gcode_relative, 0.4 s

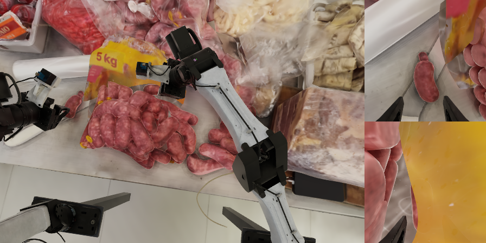R 420 89 52, -1 52 -85, 100 3 1, 49. L 307 374 74, 45 -20 -87, -38 -93 1, 54. Camera 155 -7 777, 22 3 -98, 14 -99 1

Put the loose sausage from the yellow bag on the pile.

T1 G91 G1 X-1.0 Y9.3 Z-15.4 A0.0 B0.0 C0.0 S41.2
T2 G91 G1 X0.0 Y0.0 Z0.0 A0.0 B0.0 C0.0 S53.3
